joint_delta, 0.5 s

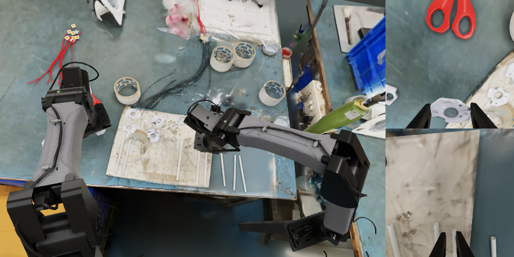R joints 41 124 95 -54 8 62, 344 -36 30, 18 -3 -98, -37 -93 -4, 14. L joints -2 124 104 -58 0 -15, 470 296 69, 20 1 -98, 21 -98 3, 50. Camera 141 162 755, 34 -21 -92, -27 -96 12

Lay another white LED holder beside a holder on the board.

R498182271511499362546 L336577630425491502495
